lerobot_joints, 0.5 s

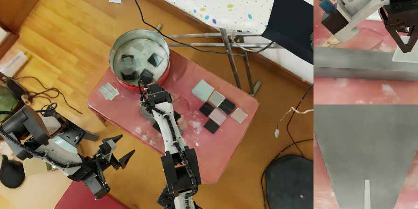R joints 47 120 91 -80 12 -32, 241 -102 59, -6 -38 -92, 99 -15 -1, 3. L joints -105 97 37 -12 -80 -85, 90 17 98, 93 -32 -17, -28 -93 22, 78. Camera 112 -111 1038, 18 12 -98, 54 -84 0
{"right_j1.pos": 47.3, "right_j2.pos": 119.7, "right_j3.pos": 90.9, "right_j4.pos": -80.4, "right_j5.pos": 12.3, "right_j6.pos": -32.4, "right_grip.pos": 3, "left_j1.pos": -105.5, "left_j2.pos": 97.0, "left_j3.pos": 36.7, "left_j4.pos": -11.9, "left_j5.pos": -79.6, "left_j6.pos": -85.2, "left_grip.pos": 83}

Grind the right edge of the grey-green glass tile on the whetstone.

{"right_j1.pos": 44.0, "right_j2.pos": 107.1, "right_j3.pos": 86.0, "right_j4.pos": -74.1, "right_j5.pos": 3.5, "right_j6.pos": -38.0, "right_grip.pos": 0, "left_j1.pos": -105.5, "left_j2.pos": 97.0, "left_j3.pos": 36.7, "left_j4.pos": -11.9, "left_j5.pos": -79.6, "left_j6.pos": -85.2, "left_grip.pos": 83}
